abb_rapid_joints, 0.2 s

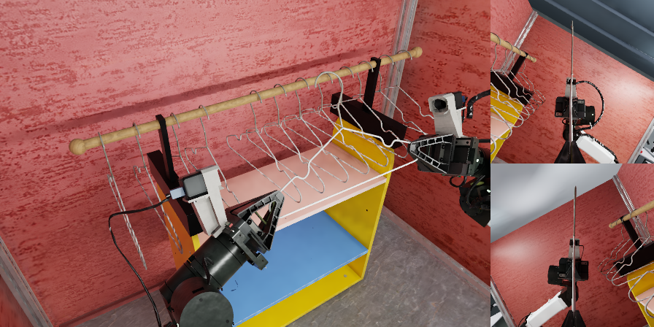R joints 2 91 99 52 -63 87, 325 -137 611, 19 90 38, 89 0 -46, 2. L joints -2 90 101 46 64 -87, 325 139 617, 21 -91 37, -86 1 51, 2. Camera -2 351 952, 73 -37 -57, -47 -88 -3
T_ROB_R: MoveAbsJ [2.3,90.6,98.8,51.7,-63.2,86.9], vmax, fine, tool0;
T_ROB_R: g_MoveTo 1.9;
T_ROB_L: MoveAbsJ [-2.3,90.1,101.2,45.9,63.9,-87.4], vmax, fine, tool0;
T_ROB_L: g_MoveTo 2.0;

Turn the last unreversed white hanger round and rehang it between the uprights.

T_ROB_R: MoveAbsJ [2.3,90.5,98.5,51.8,-63.2,86.8], vmax, fine, tool0;
T_ROB_R: g_MoveTo 41.0;
T_ROB_L: MoveAbsJ [-2.2,89.6,99.7,46.4,63.8,-86.8], vmax, fine, tool0;
T_ROB_L: g_MoveTo 0.0;
